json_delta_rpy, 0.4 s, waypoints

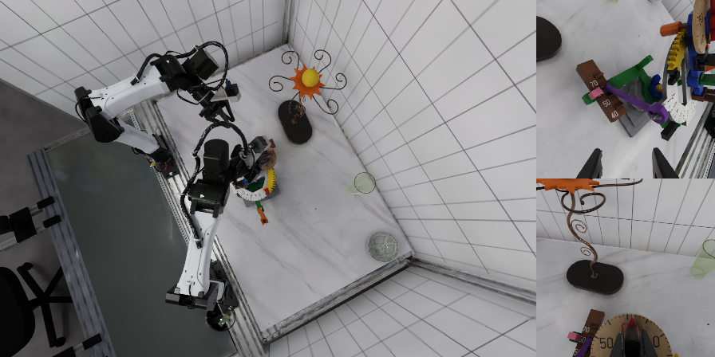R 373 27 316, 86 13 -49, 15 -99 1, 12. L 323 211 241, 32 -73 -60, -59 -65 48, 39. Camera 297 -149 976, 8 16 -98, 89 -45 0

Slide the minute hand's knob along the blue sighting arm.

{"right": {"position": {"x": 1.5, "y": 6.7, "z": 5.3}, "rotation": {"roll": -1.0, "pitch": -0.9, "yaw": -0.1}, "grip": 0.00}, "left": {"position": {"x": 0.0, "y": -0.1, "z": 0.2}, "rotation": {"roll": 0.6, "pitch": -0.4, "yaw": 0.2}}}
